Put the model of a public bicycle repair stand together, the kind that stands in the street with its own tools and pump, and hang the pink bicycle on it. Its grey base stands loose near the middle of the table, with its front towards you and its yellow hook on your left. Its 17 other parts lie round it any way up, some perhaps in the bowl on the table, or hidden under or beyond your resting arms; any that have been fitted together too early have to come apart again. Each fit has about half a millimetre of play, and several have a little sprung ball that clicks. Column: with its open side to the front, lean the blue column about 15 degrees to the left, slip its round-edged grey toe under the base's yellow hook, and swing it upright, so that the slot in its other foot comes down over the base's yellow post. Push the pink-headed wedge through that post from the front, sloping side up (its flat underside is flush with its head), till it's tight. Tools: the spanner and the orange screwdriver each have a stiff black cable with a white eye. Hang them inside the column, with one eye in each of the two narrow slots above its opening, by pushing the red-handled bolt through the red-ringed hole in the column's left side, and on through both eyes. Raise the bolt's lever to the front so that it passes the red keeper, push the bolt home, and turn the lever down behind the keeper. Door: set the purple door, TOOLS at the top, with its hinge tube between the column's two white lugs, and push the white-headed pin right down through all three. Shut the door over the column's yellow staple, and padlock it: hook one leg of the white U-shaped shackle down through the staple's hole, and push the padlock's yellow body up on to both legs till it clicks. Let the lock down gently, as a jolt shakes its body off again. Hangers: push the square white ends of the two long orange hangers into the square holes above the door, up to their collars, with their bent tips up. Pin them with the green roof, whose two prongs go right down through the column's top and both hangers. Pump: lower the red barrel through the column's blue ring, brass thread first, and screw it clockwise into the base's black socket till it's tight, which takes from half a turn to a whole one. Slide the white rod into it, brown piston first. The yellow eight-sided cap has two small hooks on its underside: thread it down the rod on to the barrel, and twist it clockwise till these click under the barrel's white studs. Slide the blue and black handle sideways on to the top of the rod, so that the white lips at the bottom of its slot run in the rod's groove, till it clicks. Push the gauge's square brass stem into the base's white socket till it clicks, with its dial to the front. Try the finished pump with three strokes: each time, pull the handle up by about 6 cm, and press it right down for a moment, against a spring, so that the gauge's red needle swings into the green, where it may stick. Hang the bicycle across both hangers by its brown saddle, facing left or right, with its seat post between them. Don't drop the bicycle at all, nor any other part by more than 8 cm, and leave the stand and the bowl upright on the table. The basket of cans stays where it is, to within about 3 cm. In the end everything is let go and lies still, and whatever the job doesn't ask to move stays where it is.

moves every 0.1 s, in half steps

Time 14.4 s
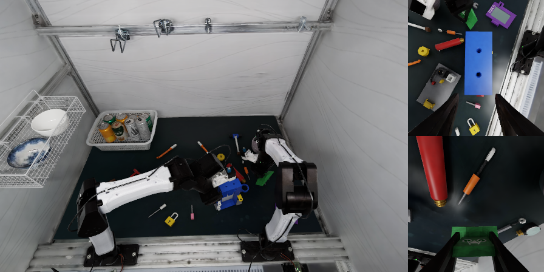C550 R567705365511599503568491572048 L512676328548586518535500406060

R498540468484498504500 L519500505
R498532468484498504500 L519500505
R498528468484498504500 L517500506
R498524470484500504500 L515498506
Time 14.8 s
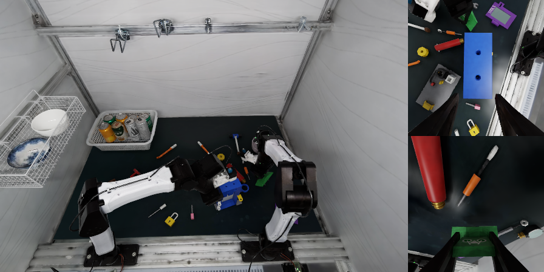C550 R567707365511599503568491573048 L513677328548586518535500406060

R498524468484500504500 L511494505
R498524468484500504500 L508492503
R496524468484500504500 L504496501
R496520470486498504500
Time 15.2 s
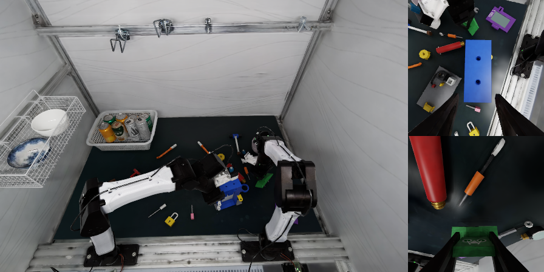C550 R567709363511599500568493573048 L514676329549585519535501406060

R495512478490498503500
R496504486495500505500
R495500493
R497500494
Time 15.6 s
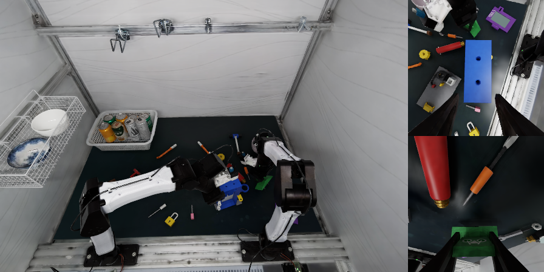C550 R566710361509600497568496574048 L514676329549585519535501406060

hold
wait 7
R501502506502500500500
R502504512506500501500
R503512508505500503500
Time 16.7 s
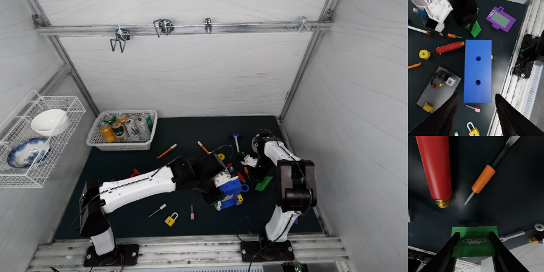C550 R566710360508600496568497573048 L514676329549585519535501406060

R503518506505500503500
R503516504
R501512506504500501500
R501506508
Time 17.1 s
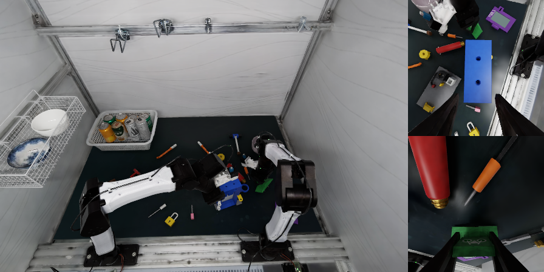C550 R567713359507600496568498573048 L514676329549585519535501406060

R499502510
R499502510
R499502510
R499502510
R499502510
R499502508
R499502506
R499502506
R499502506
R499502506
R499500506
